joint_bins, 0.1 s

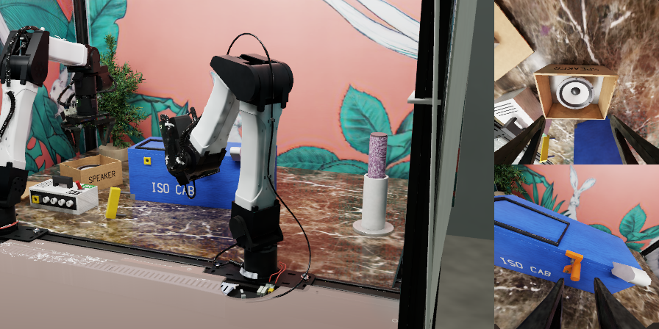R joints 61 83 29 35 52 -1, 280 -67 128, 96 11 -25, 20 -92 34, 41. L joints 0 113 100 -76 1 -67, 376 326 116, 0 -1 -100, 94 -35 1, 91. Camera -973 -642 518, 90 34 -27, 35 -94 0

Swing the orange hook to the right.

127 129 128 129 127 127 109 128 128 128 128 128 128 255
